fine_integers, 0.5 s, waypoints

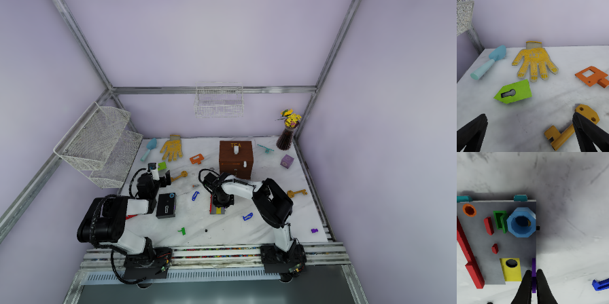R 229 -37 36, 0 -1 -100, -2 -100 1, 4. L 398 320 101, 94 5 -35, 4 -100 -4, 96. Camera -109 -49 904, 63 -2 -78, -3 -100 0
22886,-3689,3608,31271,-301,45,418,39752,32015,10092,-25334,-93,-17641,9560

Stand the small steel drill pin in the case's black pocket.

22919,-3470,3522,31386,-132,54,34,39752,32016,10094,-25334,-94,-17641,9560
